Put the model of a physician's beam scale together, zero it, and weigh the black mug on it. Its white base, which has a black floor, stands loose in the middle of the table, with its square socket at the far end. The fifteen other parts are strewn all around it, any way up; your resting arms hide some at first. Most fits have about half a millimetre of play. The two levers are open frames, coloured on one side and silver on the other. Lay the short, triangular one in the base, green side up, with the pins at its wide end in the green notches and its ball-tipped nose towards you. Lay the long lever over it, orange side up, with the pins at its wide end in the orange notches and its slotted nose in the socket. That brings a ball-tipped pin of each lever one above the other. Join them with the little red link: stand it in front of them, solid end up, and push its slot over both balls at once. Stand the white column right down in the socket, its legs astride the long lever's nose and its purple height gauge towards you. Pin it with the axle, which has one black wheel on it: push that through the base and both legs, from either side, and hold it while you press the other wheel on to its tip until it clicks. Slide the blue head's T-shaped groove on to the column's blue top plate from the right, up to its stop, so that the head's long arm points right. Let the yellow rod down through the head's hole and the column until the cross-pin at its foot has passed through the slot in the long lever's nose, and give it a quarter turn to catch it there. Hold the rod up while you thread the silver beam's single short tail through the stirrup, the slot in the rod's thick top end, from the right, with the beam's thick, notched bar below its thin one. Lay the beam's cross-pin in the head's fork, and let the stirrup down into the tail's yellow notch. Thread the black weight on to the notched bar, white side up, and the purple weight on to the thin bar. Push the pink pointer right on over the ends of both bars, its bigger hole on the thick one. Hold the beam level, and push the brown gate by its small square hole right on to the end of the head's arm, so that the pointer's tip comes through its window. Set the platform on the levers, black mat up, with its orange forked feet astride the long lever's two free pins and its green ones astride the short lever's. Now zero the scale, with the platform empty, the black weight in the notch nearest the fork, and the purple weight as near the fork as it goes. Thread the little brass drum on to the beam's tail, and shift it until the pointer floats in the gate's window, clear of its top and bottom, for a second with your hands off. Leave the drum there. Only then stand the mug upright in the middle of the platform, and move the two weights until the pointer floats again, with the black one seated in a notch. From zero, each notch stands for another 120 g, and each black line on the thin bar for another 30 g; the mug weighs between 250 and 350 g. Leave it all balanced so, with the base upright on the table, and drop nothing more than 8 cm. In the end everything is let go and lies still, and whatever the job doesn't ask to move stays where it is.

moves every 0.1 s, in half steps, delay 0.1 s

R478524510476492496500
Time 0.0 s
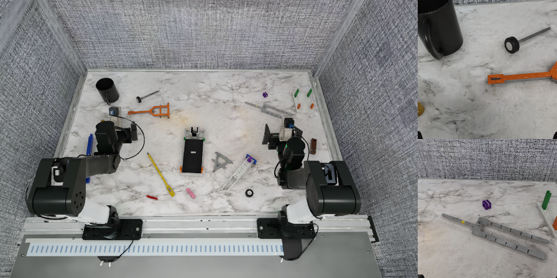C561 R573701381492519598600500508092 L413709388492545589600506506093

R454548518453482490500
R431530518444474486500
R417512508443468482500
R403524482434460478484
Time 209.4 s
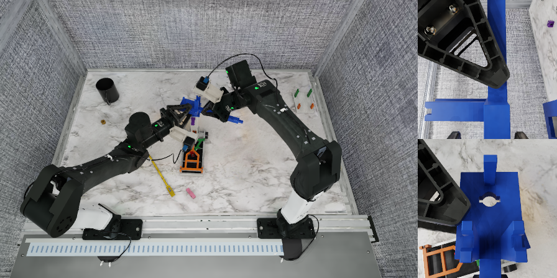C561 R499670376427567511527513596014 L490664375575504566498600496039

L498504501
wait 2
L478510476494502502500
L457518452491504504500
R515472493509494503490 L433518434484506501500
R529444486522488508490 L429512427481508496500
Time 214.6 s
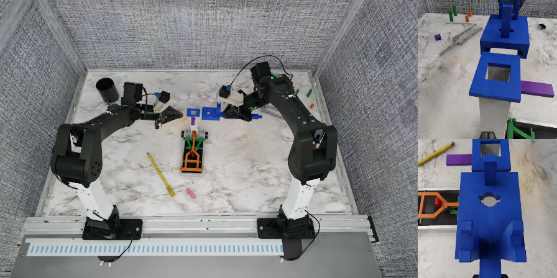C561 R518684382427568496502508600014 L479691390594531510512496401000

R496500505
R497500507
R499500506
R500500504
hold
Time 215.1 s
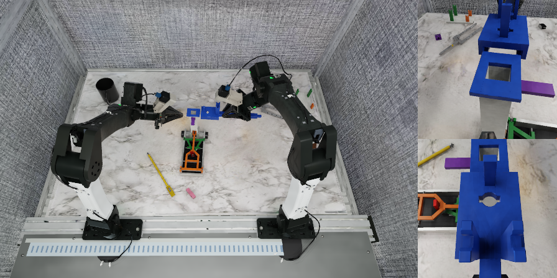C561 R517684382427568496501507600014 L479691390594531511512496401000

hold
hold
hold
R500502500
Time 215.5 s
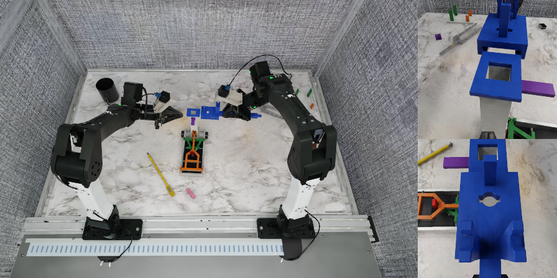C561 R517684382427569497501506600014 L479691390594531511512496401000

hold
R497502499
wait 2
R497500499
hold
R497500499
R496502500
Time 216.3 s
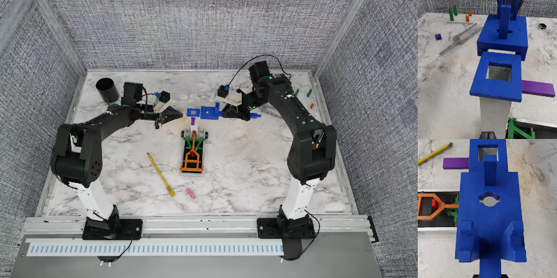C561 R517684382428569497502506600014 L479691390594531511512496401000

hold
R496500500
hold
R497500499
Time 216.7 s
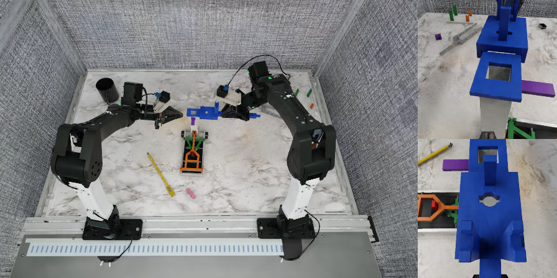C561 R516684382428569497501506600014 L479691390594531511512496401000

R496500500
R496500500
R496500500
hold
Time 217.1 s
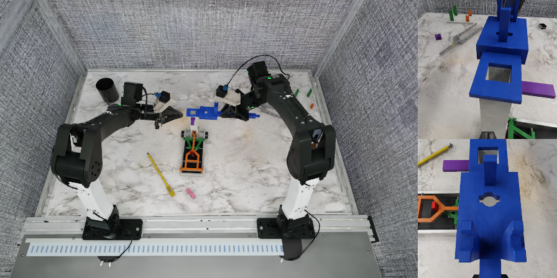C561 R516684382428569497502507600014 L479691390594531511512496401000

R496500500
R494500502
R492500503
R491500501
R489500502
R487500501
R485500503
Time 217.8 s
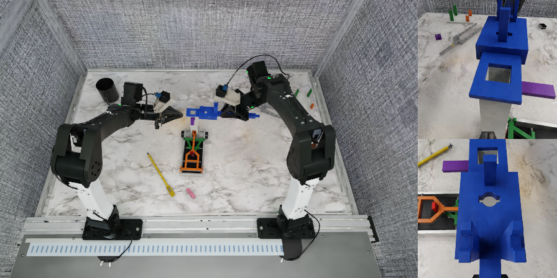C561 R515684382428569497502507600014 L479691390594531511512496401000

R482500502
R483502504
R483502504
R483502504
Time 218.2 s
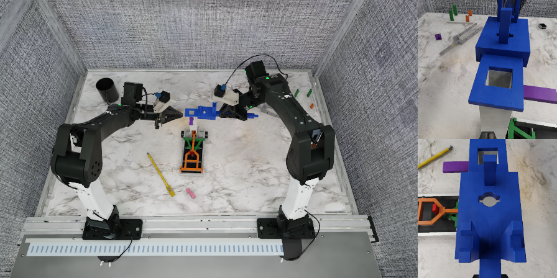C561 R514683382428569497502507600014 L479691390594531511512496401000

R500500500
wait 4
R500500500
R502500499
hold
R502500499
R504500500
R504498500
R504498500
R503498498
R503498498
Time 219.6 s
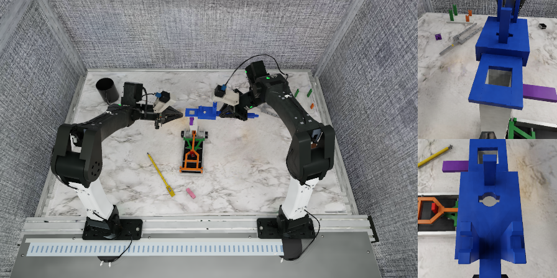C561 R514684382428569497502506600014 L479691390594531511512496401000

R503498498
R503498498
R501496497
R501496497
